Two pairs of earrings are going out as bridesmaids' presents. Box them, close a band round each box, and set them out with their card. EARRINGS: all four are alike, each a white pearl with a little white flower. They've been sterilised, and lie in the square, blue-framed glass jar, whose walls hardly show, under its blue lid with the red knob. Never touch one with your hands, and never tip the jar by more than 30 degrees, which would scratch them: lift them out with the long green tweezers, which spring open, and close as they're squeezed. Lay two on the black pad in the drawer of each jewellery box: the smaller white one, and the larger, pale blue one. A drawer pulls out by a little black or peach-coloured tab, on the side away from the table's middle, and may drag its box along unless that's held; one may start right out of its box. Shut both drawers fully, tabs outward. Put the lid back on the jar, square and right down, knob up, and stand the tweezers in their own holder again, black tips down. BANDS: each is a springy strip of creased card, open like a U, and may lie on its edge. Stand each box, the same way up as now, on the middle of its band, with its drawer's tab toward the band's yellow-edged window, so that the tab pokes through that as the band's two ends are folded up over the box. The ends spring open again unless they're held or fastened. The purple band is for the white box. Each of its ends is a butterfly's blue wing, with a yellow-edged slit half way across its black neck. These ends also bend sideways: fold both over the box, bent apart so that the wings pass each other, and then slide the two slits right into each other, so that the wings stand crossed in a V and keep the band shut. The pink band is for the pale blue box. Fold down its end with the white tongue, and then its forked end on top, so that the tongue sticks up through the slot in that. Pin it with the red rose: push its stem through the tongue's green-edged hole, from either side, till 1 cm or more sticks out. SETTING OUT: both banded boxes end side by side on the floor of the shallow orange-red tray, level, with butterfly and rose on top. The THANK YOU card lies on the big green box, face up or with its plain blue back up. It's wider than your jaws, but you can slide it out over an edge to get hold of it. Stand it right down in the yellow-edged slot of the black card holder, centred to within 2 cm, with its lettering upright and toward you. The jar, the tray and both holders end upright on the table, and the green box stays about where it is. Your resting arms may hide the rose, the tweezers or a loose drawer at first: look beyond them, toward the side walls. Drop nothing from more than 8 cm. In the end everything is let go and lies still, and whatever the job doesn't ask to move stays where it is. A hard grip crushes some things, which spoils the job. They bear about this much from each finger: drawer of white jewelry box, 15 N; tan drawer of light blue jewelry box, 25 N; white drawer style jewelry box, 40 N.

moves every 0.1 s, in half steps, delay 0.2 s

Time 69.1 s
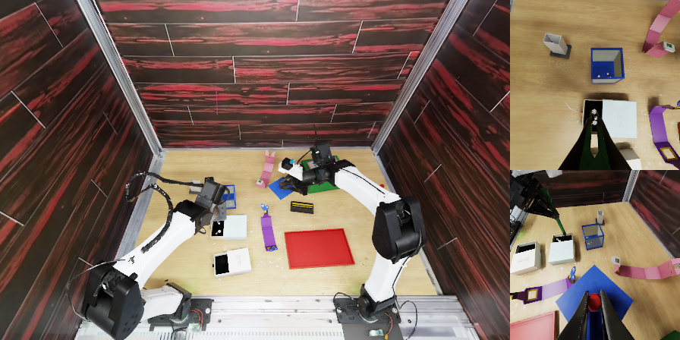C550 R522679381419557514517500599018 L461689361498582557600499506014

L501496502
L501496502
L501496502
L501496502
L501496502
L501496502
L501508502
L501522502
L502534501
L501542498
L502534501
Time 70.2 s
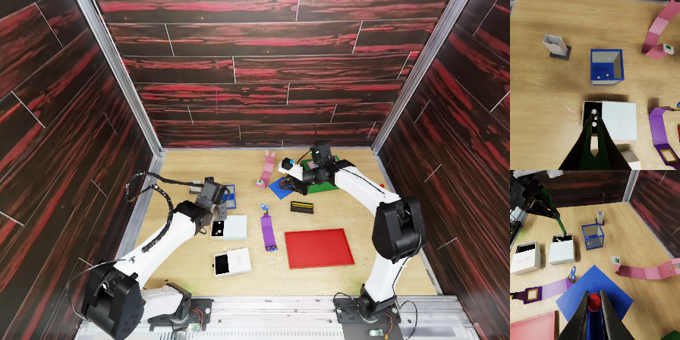C550 R522679381419557514517500599018 L461691361498582557600498506014

L501526502
L503516505
L501510502
L500508500501500498514
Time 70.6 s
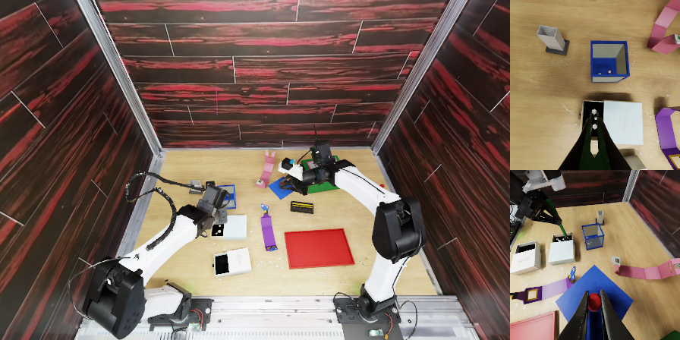C550 R522679381419557514517500599018 L461695361498582557600498506014

L499508498498500499506
L499508496
L499506498
L499506498
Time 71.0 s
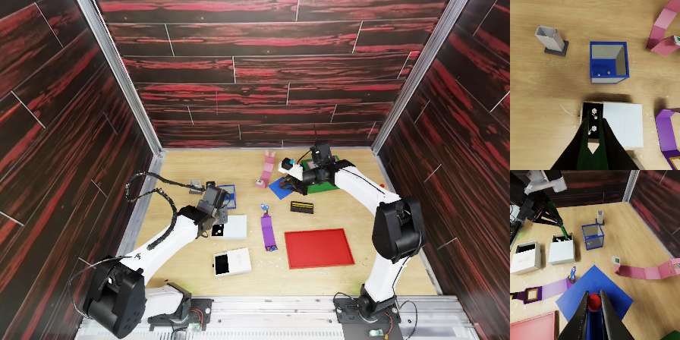C550 R522679381419557514517500599018 L461695362498582558600498506020

L499506498
L499506498
L499506498
L499506498
L499506496
L501504496
L501504496
L499504498
L499504498
L499504496
L501504496
L501504496
L499504496
L499504498
L499504498498500499494
L501504496498500499494
L501504496
L501504496
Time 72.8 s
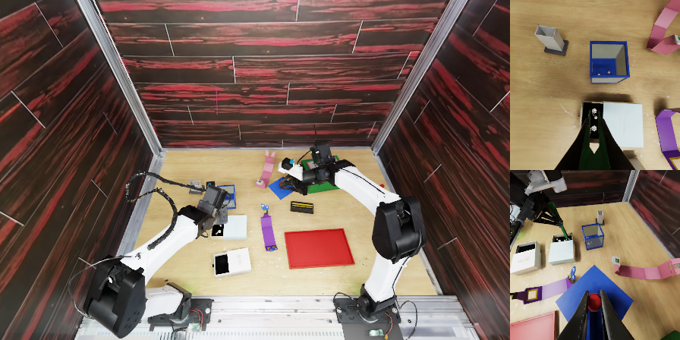C550 R522679381419557514517500599018 L461695362498582557600498506015

L499504498
L499504498
L499504498
L501504496
L498468493
L496432491
L499398504498506501500
L502376515498510499500
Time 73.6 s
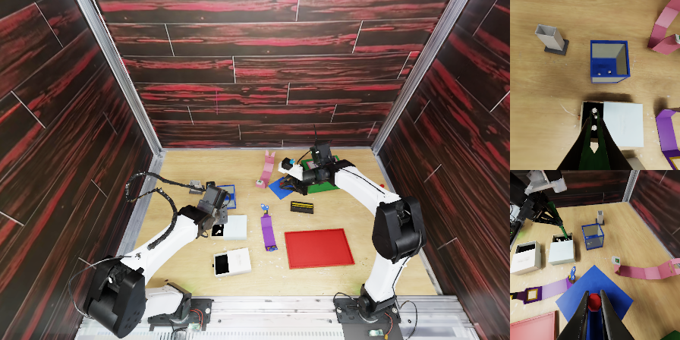C550 R522679381419557514517500599018 L461693361498583556600499506015

L503396528496518501500
L501430535491524504500
L505472545490530506500
L513488553495532503500
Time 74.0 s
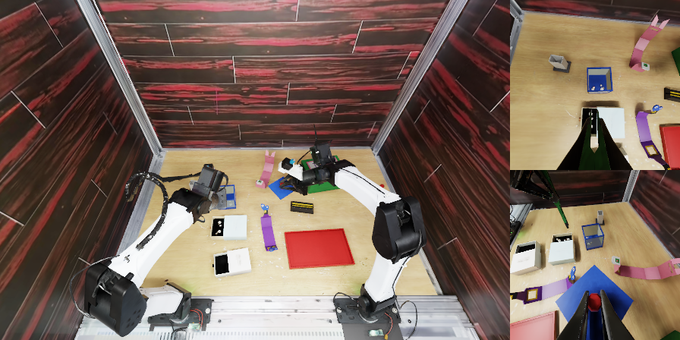C550 R522679381419557514517500599018 L462673369502580560600496502015

L519492569500538500500
L523486587502544499500
L525482587507542498500
L524480573507538498500
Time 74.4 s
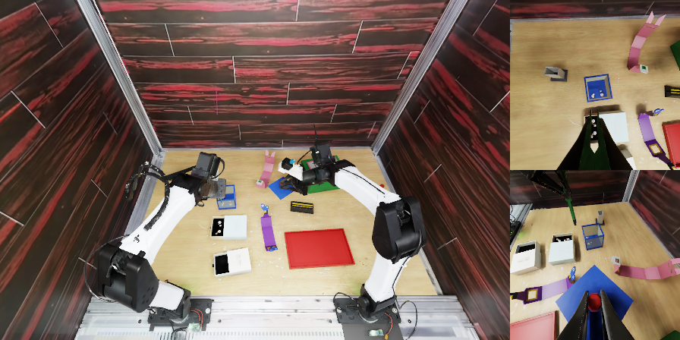C550 R522679381419557514517500599018 L463675378508583555599498488015

L522516543505530497500
L516550525503522497500
L506568508503516497500
L498572499501510498500
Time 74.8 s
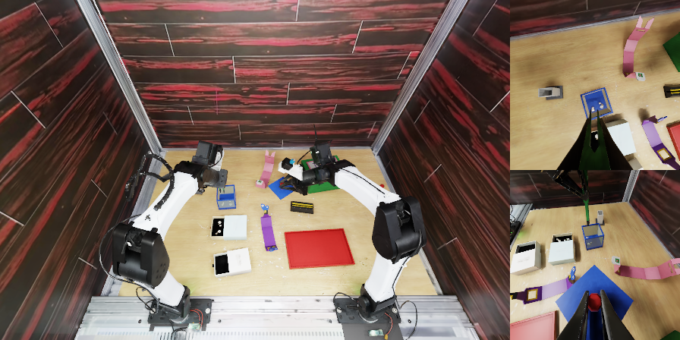C550 R522679381419557514517500599018 L465677387515582555597499475015

L492554498505508497500
L490540499509506496500
L495518503510506494500
L500492508512504495500
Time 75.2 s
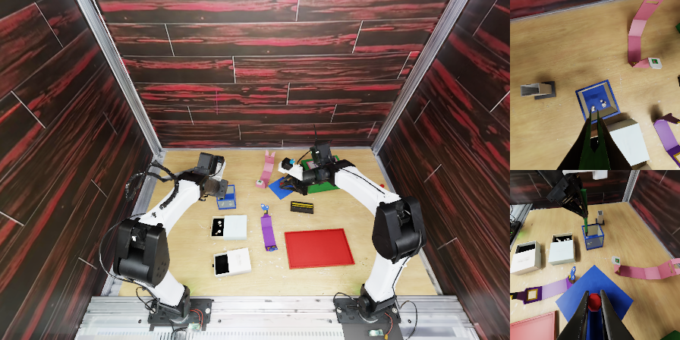C550 R522679381419557514517500599018 L463693384515585550596499473015

L505472514512504493500
L506472510510504494500
L505476505508504494500
L503476505508504494500
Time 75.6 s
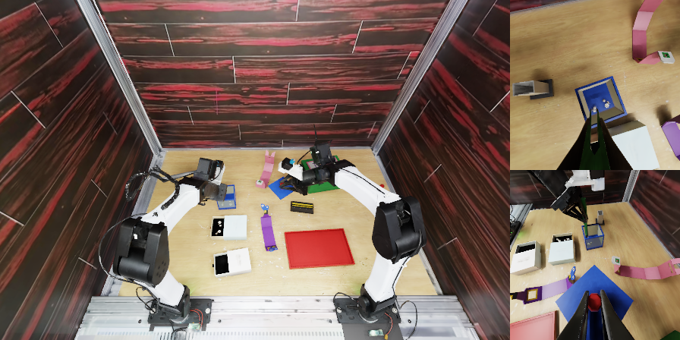C550 R522679381419557514517500599018 L463694384516584552596499473015

L503476505507504496500
L503478505507504496500
L503478505507504496500
L503478505507504496500
L501478504507504496500
L501478504507504496500
L501478502507504496500
L501480502505502497500
L502482501505502497500
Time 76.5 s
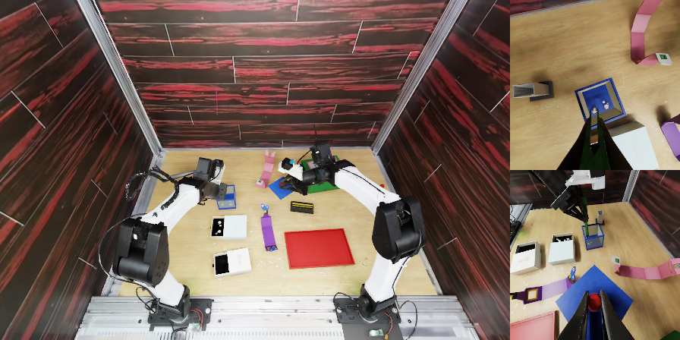C550 R522679381419557514517500599018 L463693385517584552596498472015

L502484501505502497500
L502484501505502497500
L502482501505502497500
L502484501505502497500
L501484502505502497500
L501484502505502497500
L502484501505502497500
L502482501505502497500
L501484502505502497500
L518474511509484496500
L532464519511468497500
L537474516506454500500
L538484512502446501500
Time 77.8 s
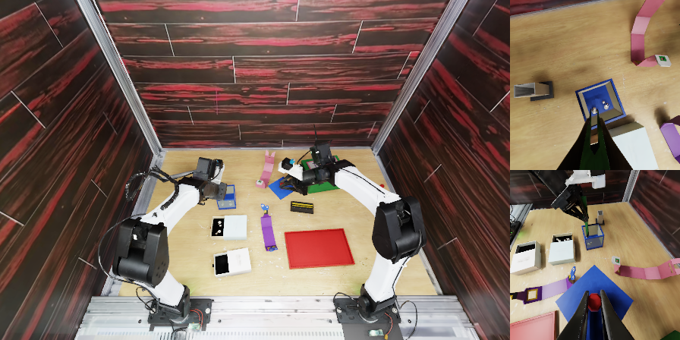C550 R522679381419557514517500599018 L464693385514583554597498477015

L518504511498446501500
L503518505495450505500
L496524501497466503500
L497522503500480500500
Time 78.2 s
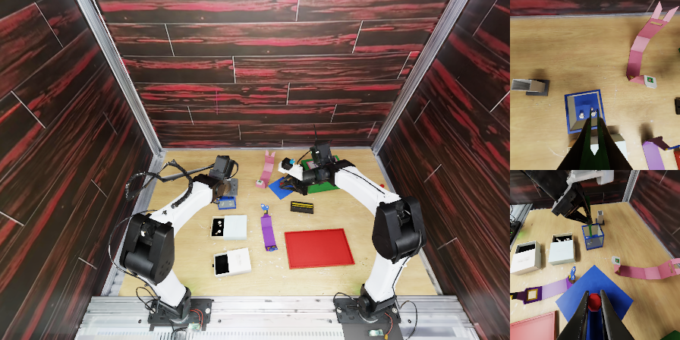C550 R522679381419557514517500599018 L471691387503582557600498497015

L488520505502488501500
L481524508500492506500
L482526506500494506500
L488524505500496506500
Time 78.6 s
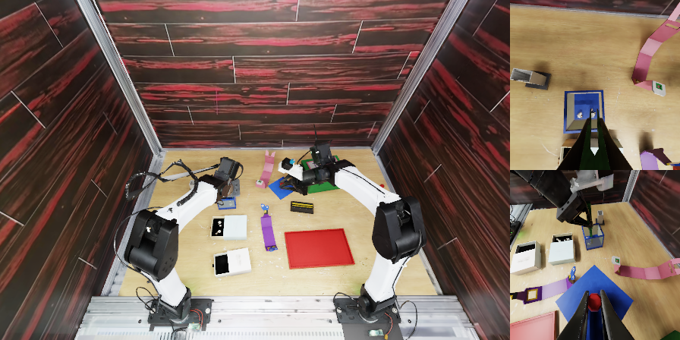C550 R522679381419557514517500599018 L471693387499582557600498504015

L493526502499496504500
L498528501498498501500
L498524501
L496520501
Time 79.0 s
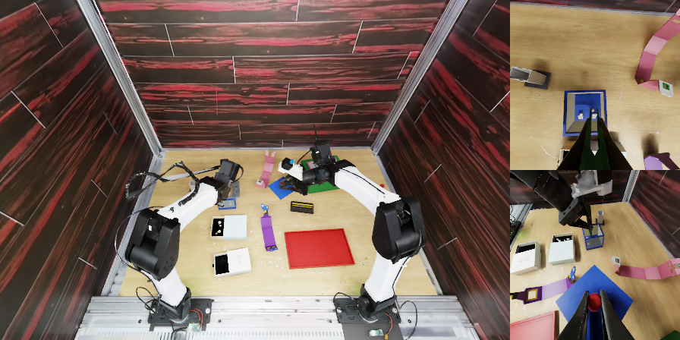C550 R522679381419557514517500599018 L471695387499582558600499504015

L496510501
L496504501500498500500
L496504499
L496504499
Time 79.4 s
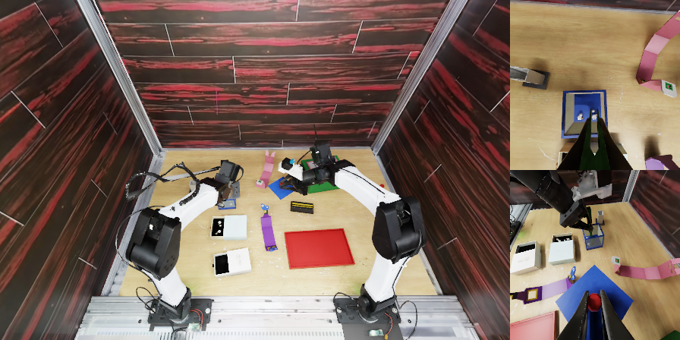C550 R522679381419557514517500599018 L471696387499582558600499504015

L496504499
L496506499
L496506499
L496504499
L496504501
L496502501
L496502501
L496502501
L496502501
L496504501
L498502499
L496502499
L498502499
hold
L498506499
L496510499
L496510499499500502493
L496510499499500502493
L499508498
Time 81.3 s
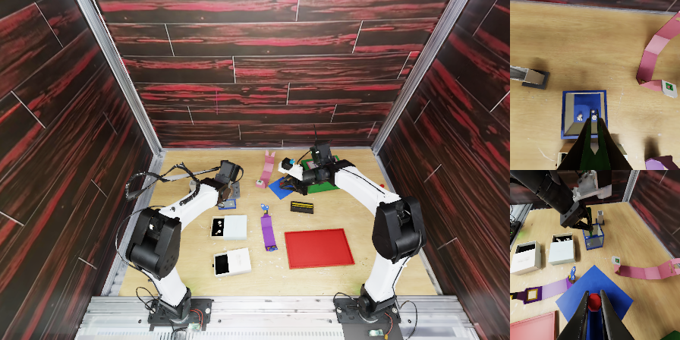C550 R522679381419557514517500599018 L471696388498581558600498505013

L499508498
L499510498
L499508498498500501504
L499508498
L499508498
L499508498
L497488497
L497468497493500502500
L490442497493500502500
L487420503
L484406500
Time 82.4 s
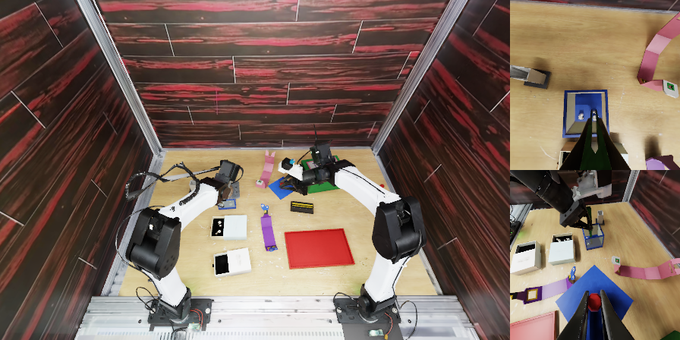C550 R522679381419557514517500599018 L470693388498582557600499505012

L481398493494502500500
L485412455491504502500
L487432416491504504500
L488468371488504505500
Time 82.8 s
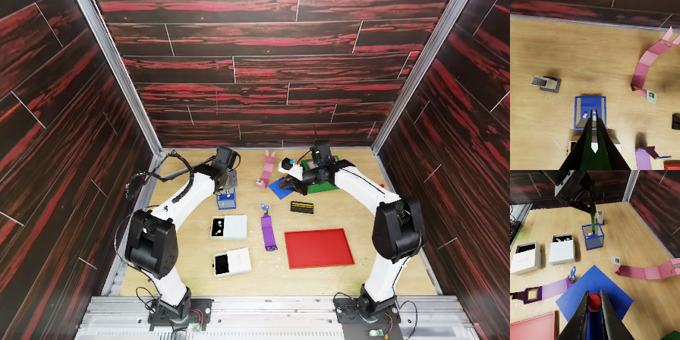C550 R522679381419557514517500599018 L468678389497582557600499507012

L492488347493504504500
L494504339495502505500
L491508345
L487506354499494504500
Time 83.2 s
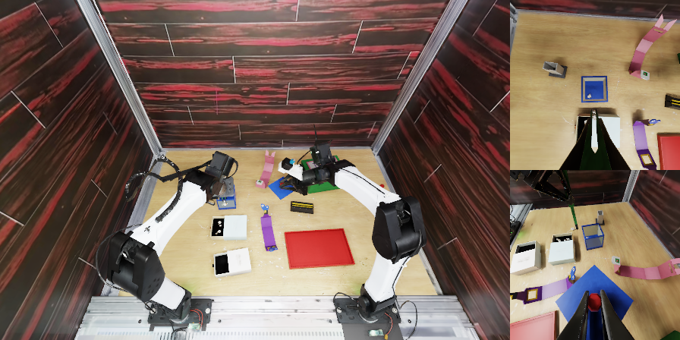C550 R522679381419557514517500599018 L468677369498584554600500503012

L484508355501492504500
L480508356501492504500
L474510355500490506500
L469508359500488506500
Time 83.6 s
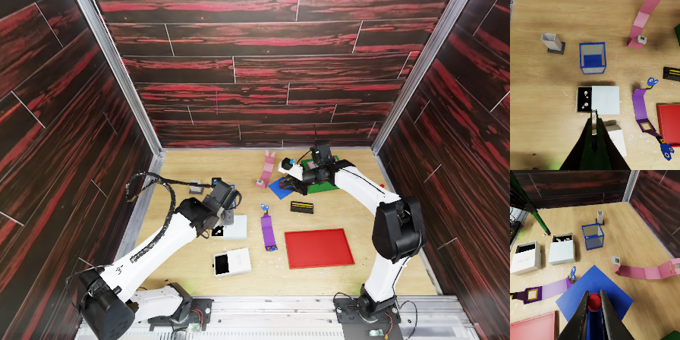C550 R522679381419557514517500599018 L469679342501584555600499500012

L464510362502486509500
L457522389501482511500
L451532417503480511500
L459544460507478506500
